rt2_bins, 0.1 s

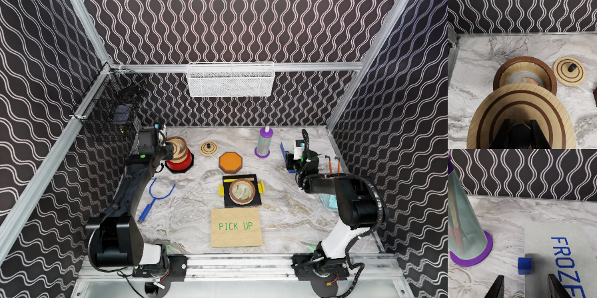R 465 -269 97, 92 9 -38, 10 -100 -1, 39. L 416 307 214, 77 -1 -64, -1 -100 1, 19. Camera -124 53 879, 62 1 -78, 0 -100 -1

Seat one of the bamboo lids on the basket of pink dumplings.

0 128 128 128 128 128 128 145 130 127 128 128 128 128 242
